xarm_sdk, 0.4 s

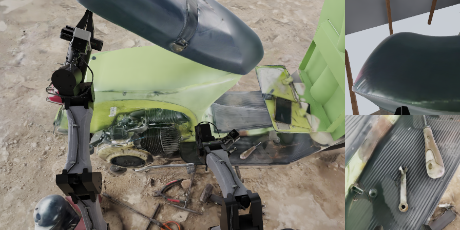R 336 -265 71, 37 -58 -72, -84 -54 0, 37. L 458 172 627, 50 -35 79, -1 -91 -41, 0. Camera -108 -12 965, 58 -4 -82, -2 -100 3
right.set_servo_cartesian([335.9, -264.9, 70.8, -179.8, -44.0, -57.7])
right.set_gripper_position(341)
left.set_servo_cartesian([458.0, 171.9, 627.1, -27.2, -27.5, -166.9])
left.set_gripper_position(0)

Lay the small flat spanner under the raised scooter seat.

right.set_servo_cartesian([336.6, -271.8, 63.1, -181.3, -44.7, -56.7])
right.set_gripper_position(339)
left.set_servo_cartesian([457.4, 160.3, 624.2, -29.3, -27.7, -167.9])
